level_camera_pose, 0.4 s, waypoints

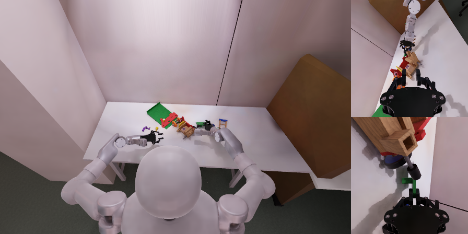R 213 1060 786, -30 55 78, -3 -82 57, 6. L -107 954 614, 96 14 24, 8 69 -72, 22. Camera 1109, -1 78 63, 100 1 0
R553765447470555578497418557006 L473738403596514524508569428022

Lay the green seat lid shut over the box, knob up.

R555753445469555578497418557000 L482739406596514524508569428022
